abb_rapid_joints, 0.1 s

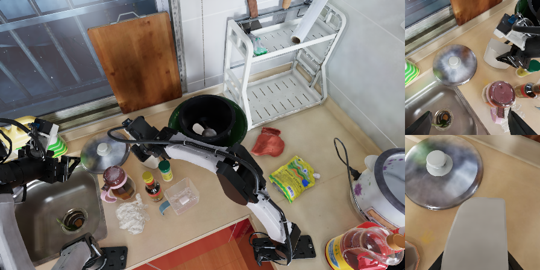R joints 55 130 112 -33 6 6, 357 167 107, 44 46 -77, 73 -68 1, 50. L joints 26 57 80 -79 30 35, 218 323 305, 66 -23 -71, -32 -95 0, 77. Camera -112 -47 875, 55 -2 -83, -5 -100 -1
T_ROB_R: MoveAbsJ [54.6,130.1,111.8,-32.9,5.9,5.8], vmax, fine, tool0;
T_ROB_R: g_MoveTo 49.6;
T_ROB_L: MoveAbsJ [25.6,56.8,80.0,-78.6,29.6,35.1], vmax, fine, tool0;
T_ROB_L: g_MoveTo 77.5;

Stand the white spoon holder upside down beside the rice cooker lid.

T_ROB_R: MoveAbsJ [54.5,131.5,111.3,-33.5,5.7,6.5], vmax, fine, tool0;
T_ROB_R: g_MoveTo 43.8;
T_ROB_L: g_MoveTo 78.2;
